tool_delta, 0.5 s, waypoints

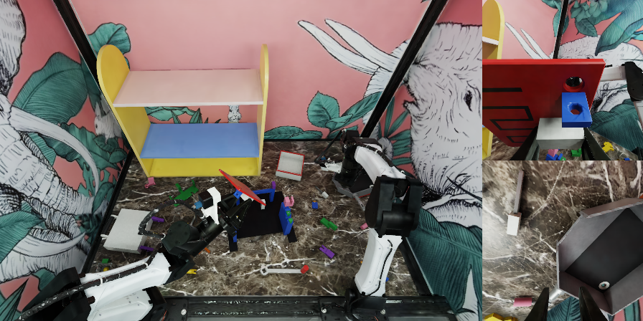R 411 786 538, 22 97 10, 62 -21 76, 28. L 3 567 338, 75 -29 60, 57 -21 -80, 38. Camera 878, 0 77 64, 100 0 0

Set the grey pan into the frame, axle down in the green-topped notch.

R493493511505498498501 L500500500500500500462
